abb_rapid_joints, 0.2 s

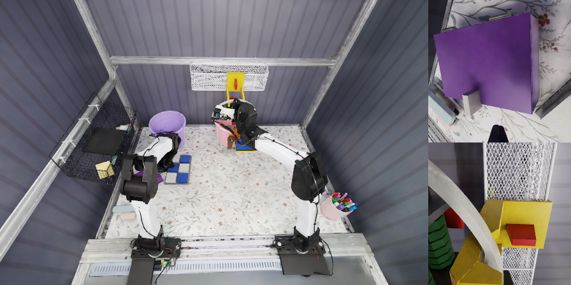R joints 33 114 97 18 27 -91, 551 -53 363, 100 7 2, -2 0 100, 8. L joints -9 109 81 -72 -30 -40, 322 344 101, -8 52 -85, 45 -74 -50, 0. Camera -141 71 878, 64 -2 -76, -2 -100 1
T_ROB_R: MoveAbsJ [33.1,114.0,97.1,17.8,27.4,-91.1], vmax, fine, tool0;
T_ROB_R: g_MoveTo 8.1;
T_ROB_L: MoveAbsJ [-9.0,109.1,81.1,-72.1,-30.1,-39.8], vmax, fine, tool0;
T_ROB_L: g_MoveTo 0.0;

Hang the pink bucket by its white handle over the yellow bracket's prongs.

T_ROB_R: g_MoveTo 20.8;
